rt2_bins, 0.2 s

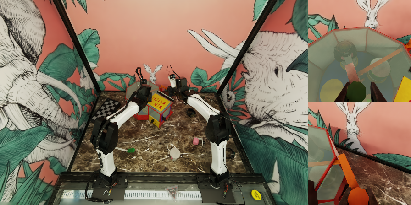R 571 -61 221, 79 34 -51, 39 -92 0, 21. L 515 122 221, 86 0 -50, -2 -100 -2, 28. Camera -122 58 874, 65 0 -76, 1 -100 1

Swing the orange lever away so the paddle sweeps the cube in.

0 128 128 128 128 128 128 228 130 124 128 128 129 133 178
